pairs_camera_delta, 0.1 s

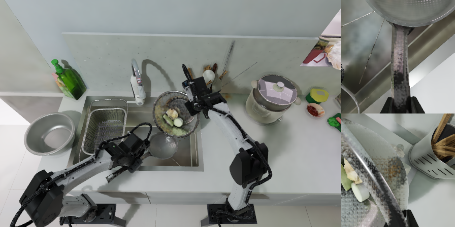R 109 -41 954, -10 -1 99, 86 -51 8, 13. L -165 226 942, 14 34 93, 72 61 -33, 22. Camera 1217, 2 -52 -85

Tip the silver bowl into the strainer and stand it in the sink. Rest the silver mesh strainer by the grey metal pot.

R: position x=+1 y=-1 z=+1 rotation rx=+0.4 ry=+0.4 rz=+0.2 grip=-13 | L: position x=+5 y=-1 z=+0 rotation rx=-0.5 ry=+1.4 rz=-0.8 grip=-22
